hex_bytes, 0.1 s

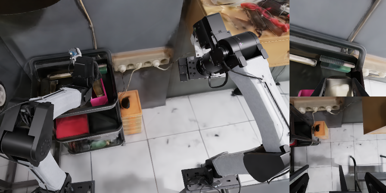R 178 538 424, -6 89 45, 99 -1 15, 94. L -224 709 575, -16 48 86, 92 -25 31, 43. Camera 848, 2 85 52, 100 -2 0

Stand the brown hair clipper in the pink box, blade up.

8008008008008008000008468027D08898BF82F970
